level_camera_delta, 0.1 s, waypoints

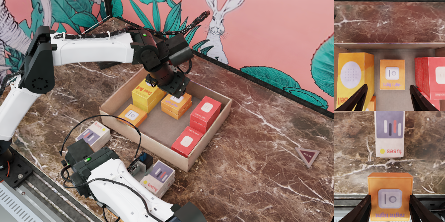R -96 726 322, 19 96 23, 80 -1 -60, 62. L 14 703 694, 27 88 40, 82 1 -58, 75. Camera 813, 0 76 65, 100 0 0

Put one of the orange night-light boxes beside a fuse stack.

R500510500499500500492 L505510500500500499508
